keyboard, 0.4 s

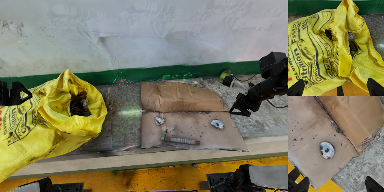R 372 525 292, -17 98 13, 63 1 78, 82. L -419 375 245, -2 88 48, 100 -1 6, 95. Camera 692, -1 84 54, 100 2 0

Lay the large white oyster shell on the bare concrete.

R> a5 f41 s1 k4 q14 l2 x1
